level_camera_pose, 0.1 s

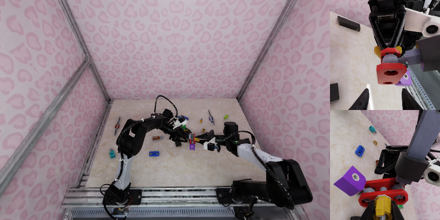R 181 712 393, -95 26 20, -6 -75 66, 21. L 116 734 410, 87 20 -46, -30 -53 -79, 45. Camera 872, -1 75 66, 100 1 0
R545678348405526520494425566021 L529684352587520454470447421045

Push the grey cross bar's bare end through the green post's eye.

R545678348405526520494425566000 L531680352588520456470452418046
